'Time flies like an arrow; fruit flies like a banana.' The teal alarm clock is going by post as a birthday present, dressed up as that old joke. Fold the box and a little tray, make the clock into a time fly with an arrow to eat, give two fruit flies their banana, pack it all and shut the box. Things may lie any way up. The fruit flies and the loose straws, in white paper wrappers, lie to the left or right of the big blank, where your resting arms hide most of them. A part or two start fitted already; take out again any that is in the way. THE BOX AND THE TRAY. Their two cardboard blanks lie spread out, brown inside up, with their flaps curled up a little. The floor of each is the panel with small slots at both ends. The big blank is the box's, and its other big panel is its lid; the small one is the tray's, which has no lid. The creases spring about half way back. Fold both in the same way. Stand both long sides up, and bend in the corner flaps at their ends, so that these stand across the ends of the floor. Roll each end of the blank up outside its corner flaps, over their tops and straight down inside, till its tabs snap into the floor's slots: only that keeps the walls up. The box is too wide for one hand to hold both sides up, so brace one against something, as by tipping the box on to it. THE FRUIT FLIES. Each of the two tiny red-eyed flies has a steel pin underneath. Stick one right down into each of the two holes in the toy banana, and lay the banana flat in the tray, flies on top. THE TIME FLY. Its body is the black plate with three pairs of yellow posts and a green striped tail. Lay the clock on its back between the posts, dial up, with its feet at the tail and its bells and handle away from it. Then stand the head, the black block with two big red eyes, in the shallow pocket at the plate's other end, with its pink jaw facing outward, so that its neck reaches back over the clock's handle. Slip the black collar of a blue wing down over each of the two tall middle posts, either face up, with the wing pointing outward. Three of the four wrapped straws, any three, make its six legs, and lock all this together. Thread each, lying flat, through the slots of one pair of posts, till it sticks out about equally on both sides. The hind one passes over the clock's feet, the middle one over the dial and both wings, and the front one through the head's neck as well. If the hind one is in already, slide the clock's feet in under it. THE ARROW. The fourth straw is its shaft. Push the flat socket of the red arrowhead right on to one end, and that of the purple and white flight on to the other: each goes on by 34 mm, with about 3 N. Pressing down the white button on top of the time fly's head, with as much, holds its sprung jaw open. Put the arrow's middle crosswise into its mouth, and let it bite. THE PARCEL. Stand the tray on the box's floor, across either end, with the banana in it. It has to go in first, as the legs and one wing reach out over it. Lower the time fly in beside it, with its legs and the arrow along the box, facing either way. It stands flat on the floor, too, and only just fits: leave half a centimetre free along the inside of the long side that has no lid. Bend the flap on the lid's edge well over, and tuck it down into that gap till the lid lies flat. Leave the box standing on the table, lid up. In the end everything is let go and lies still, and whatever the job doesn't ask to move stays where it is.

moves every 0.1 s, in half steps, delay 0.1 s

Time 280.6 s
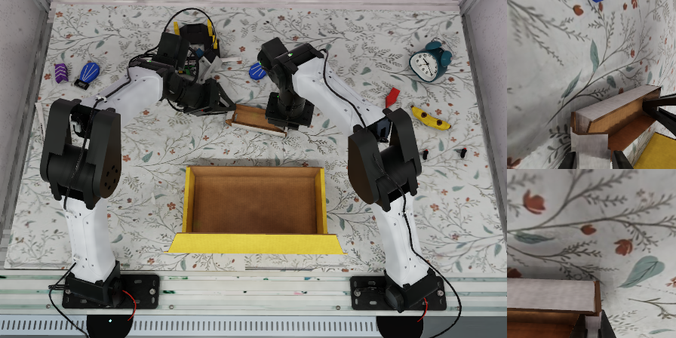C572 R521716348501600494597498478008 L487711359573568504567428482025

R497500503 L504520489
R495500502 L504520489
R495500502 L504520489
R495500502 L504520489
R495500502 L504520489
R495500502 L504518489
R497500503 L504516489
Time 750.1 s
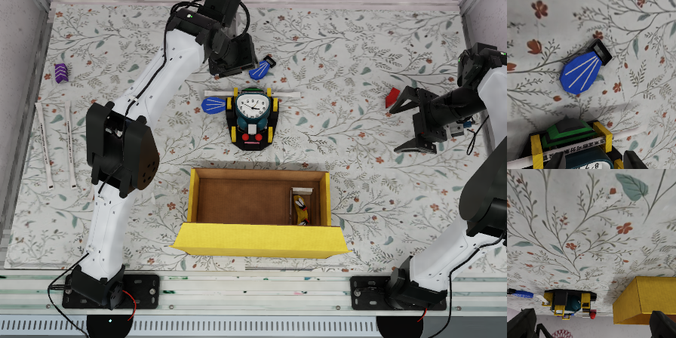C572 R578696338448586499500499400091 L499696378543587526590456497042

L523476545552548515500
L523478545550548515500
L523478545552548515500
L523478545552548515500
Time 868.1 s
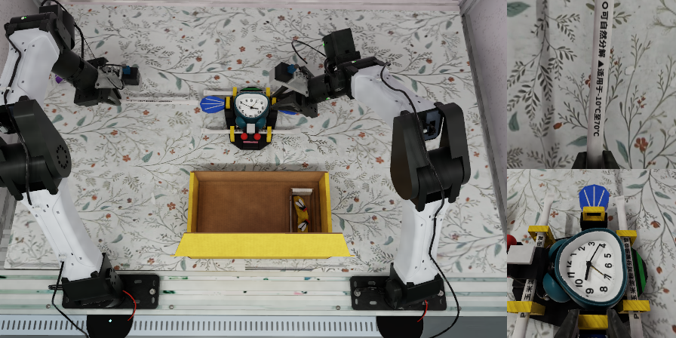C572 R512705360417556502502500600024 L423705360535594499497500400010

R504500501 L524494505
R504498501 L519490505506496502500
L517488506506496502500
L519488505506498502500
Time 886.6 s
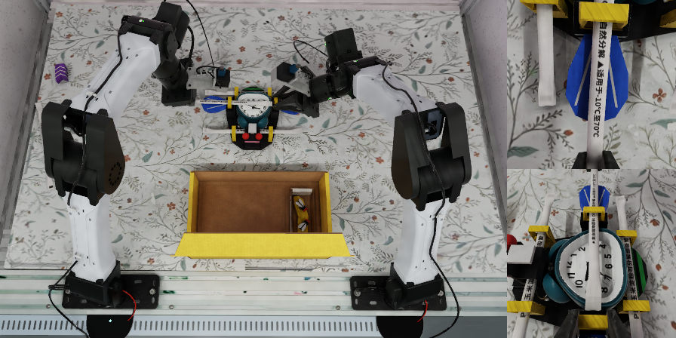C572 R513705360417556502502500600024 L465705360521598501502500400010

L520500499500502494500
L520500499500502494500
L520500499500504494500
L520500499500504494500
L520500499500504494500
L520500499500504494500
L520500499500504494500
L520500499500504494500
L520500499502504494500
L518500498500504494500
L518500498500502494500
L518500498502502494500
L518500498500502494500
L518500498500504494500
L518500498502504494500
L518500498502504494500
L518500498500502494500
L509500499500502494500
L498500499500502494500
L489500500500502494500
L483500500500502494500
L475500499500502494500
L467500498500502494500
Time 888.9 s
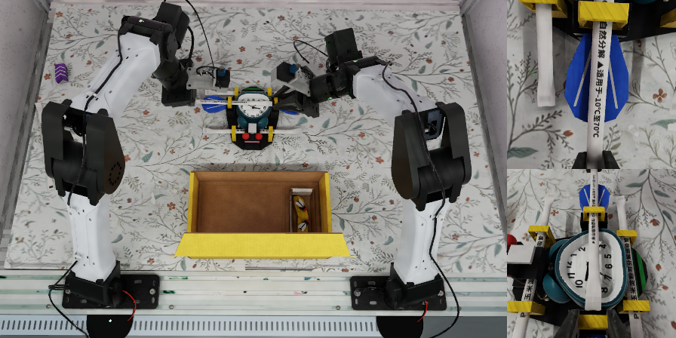C572 R513705360417556502502500600024 L465705360522598501502500400010

L460500498
L441496499
R507502503 L428494498501496509500
R507502503 L420494496498496510500
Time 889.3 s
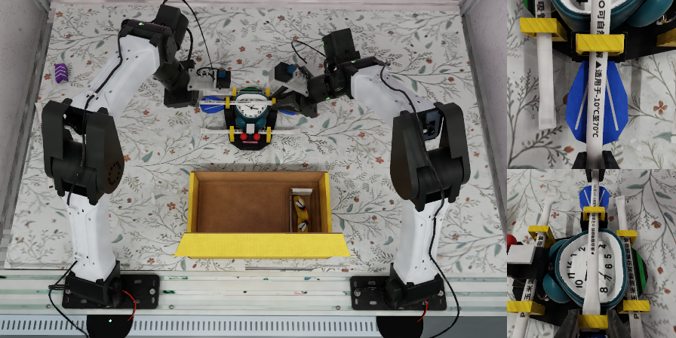C572 R512704359417556501502501600024 L468706360529596500498501400010

R507502503 L420494496499494513500
R507502503 L420494496499494515500
R507502503 L420494496500492517500
R507502503 L422494496499492519500
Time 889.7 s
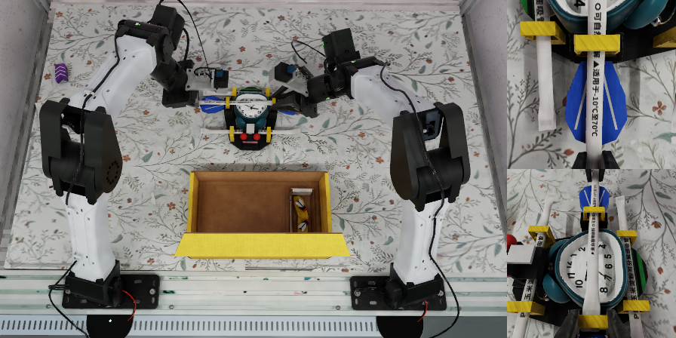C572 R512704359417556501502501600024 L468706360532595500497501400010

R507502503 L420494496499492519500
R507502503 L420494496499492519500
R507502503 L431494495499490519500
R506502500 L438494496499490519500
R504502500 L439494496499490519500
R504502500 L444494496499490519500
R504502500 L448494497499490519500
R504502500 L448494497499490519500
R504502500 L454494498499490519500
L458494497501490520500
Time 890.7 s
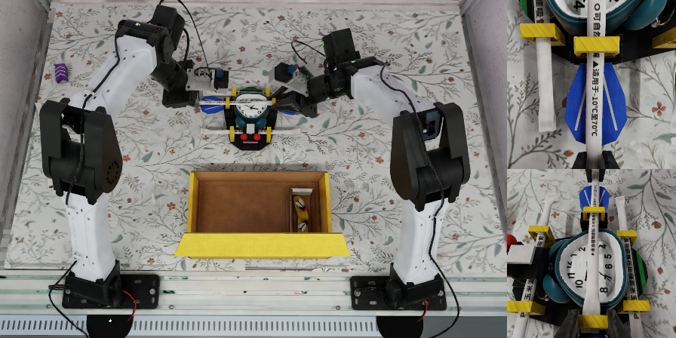C572 R512704359417556501502500600024 L468706360533595499497501400010

L460494498501490520500
L460492498499490519500
L460492500499490519500
L458494499500492517500
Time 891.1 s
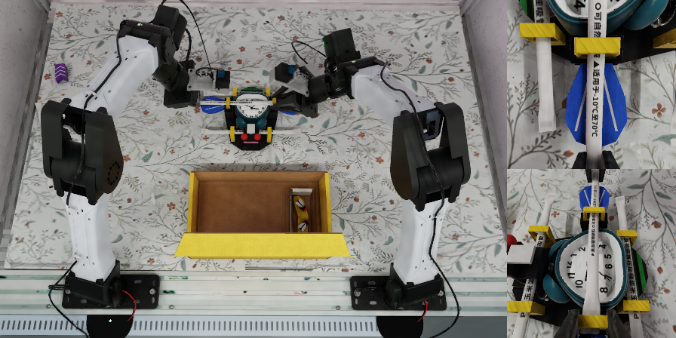C572 R513705359417556501502500600024 L469706360531595500497501400010

L453494499500492517500
L449494500500492517500
L449494500500492517500
L449494500500492517500
L449494500500492517500
L449494500500492517500
L450494502501492515500
L455494500501494515500
L460494500501494515500
L460494500501494513500
L460494500501494513500
L460494500501494513500
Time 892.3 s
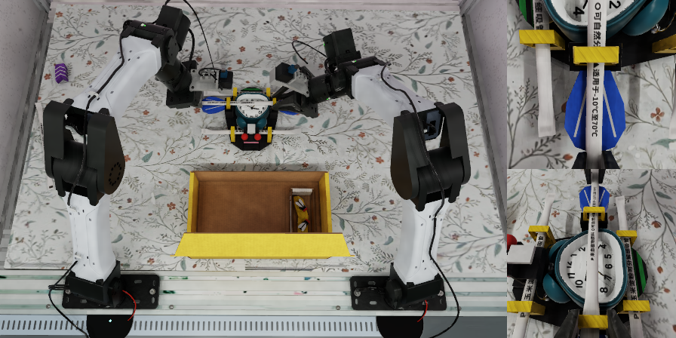C572 R513705359417556501502500600024 L470706360531595500497501400010

L460494500499494513500
L460494500499494513500
L466496500500494511500
L474496501501496509500
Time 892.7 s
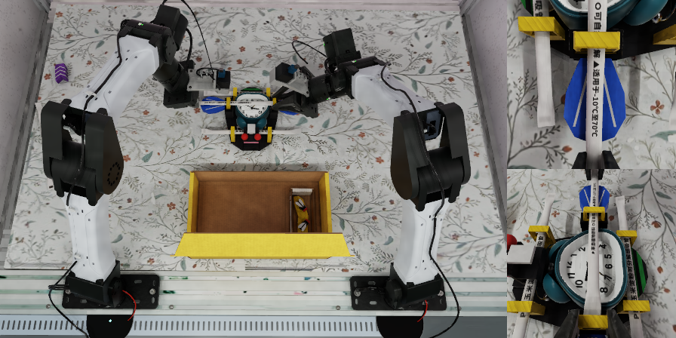C572 R513705359417556501502500600024 L468706360529596500498501400010

L476496502501496509500
L476496502501496509500
L477496500501496509500
L478496500501496509500
L477496500501496509500
L478496500501496509500
L478496500501496509500
L478496500502496507500
L478494500502496507500
L478496500502496507500
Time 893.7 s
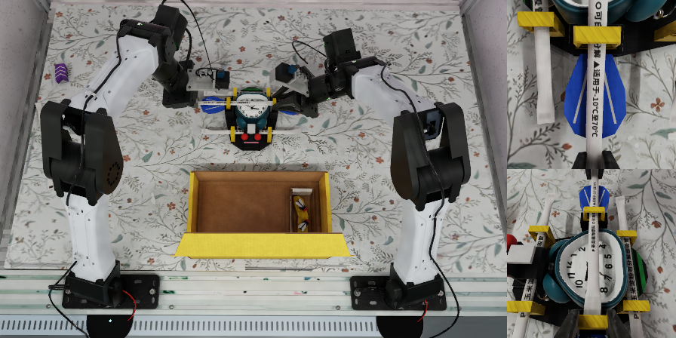C572 R513705359417556501502500600024 L467706360528596500499501400010

L478496500501496509500
L478496500502496507500
L478496500502496507500
L478496500502496507500
L480496501500496506500
L480496501500496506500
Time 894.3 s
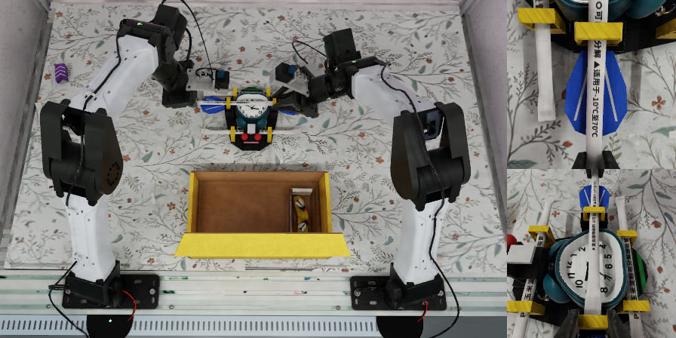C572 R513705359417556501502500600024 L467706360527596501499501400010

L483496500500498506500
L485496501
L485496501
L485496501
L485496501
L485496501
L485496501
L485496501
L489496500
L491496501
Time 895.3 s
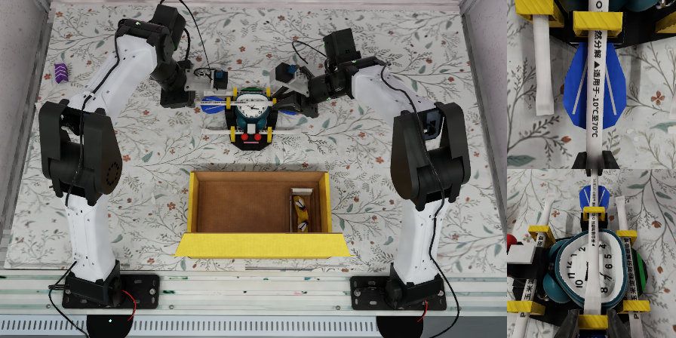C572 R513705359417556501502500600024 L466706360526597500499500400010

L495496502
L499498504
L499498504
L499498504
L500498504
L501498503
L507498503
L511498504
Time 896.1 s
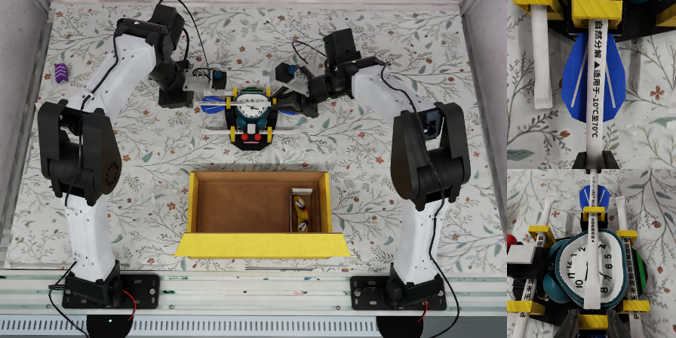C572 R513705359417556501502500600024 L465706359524597500500500400010

L518498505
L522498504
L528500504
L533500504
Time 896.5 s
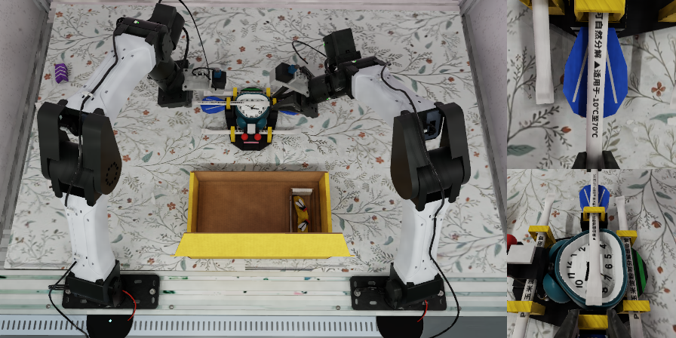C572 R513705359417556501502500600024 L464705360522597500500500400010

L533502504
L528502504500500494500
L524504505500500494500
L522504504500500494500
